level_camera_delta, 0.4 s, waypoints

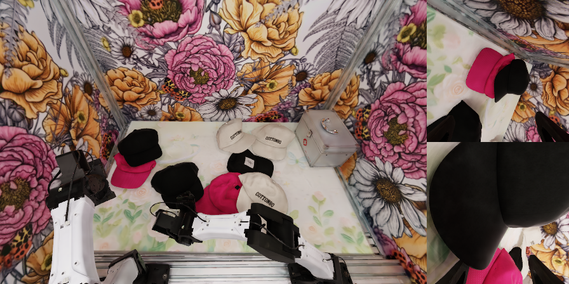R -99 745 312, -3 54 84, -10 -84 54, 67. L -386 584 320, -30 77 57, -36 -64 68, 93. Camera 795, 0 76 64, 100 0 0

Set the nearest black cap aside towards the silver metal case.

R502505505499500498499 L500500500500500500500
